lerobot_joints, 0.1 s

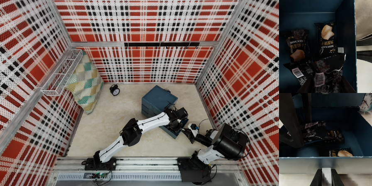R joints -43 90 20 -27 -68 -95, 216 -292 39, 61 70 -37, 74 -67 -2, 14. L joints -66 142 133 -59 3 -20, 229 -217 75, 11 -36 -93, -73 -66 17, 40. Camera -120 49 895, 64 0 -77, 0 -100 0
{"right_j1.pos": -42.7, "right_j2.pos": 89.6, "right_j3.pos": 20.3, "right_j4.pos": -26.8, "right_j5.pos": -67.7, "right_j6.pos": -95.1, "right_grip.pos": 15, "left_j1.pos": -65.6, "left_j2.pos": 142.4, "left_j3.pos": 132.9, "left_j4.pos": -59.1, "left_j5.pos": 3.0, "left_j6.pos": -19.5, "left_grip.pos": 44}

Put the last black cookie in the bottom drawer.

{"right_j1.pos": -42.7, "right_j2.pos": 89.6, "right_j3.pos": 20.3, "right_j4.pos": -26.8, "right_j5.pos": -67.7, "right_j6.pos": -95.1, "right_grip.pos": 0, "left_j1.pos": -65.0, "left_j2.pos": 145.5, "left_j3.pos": 132.4, "left_j4.pos": -56.2, "left_j5.pos": 2.1, "left_j6.pos": -19.3, "left_grip.pos": 42}
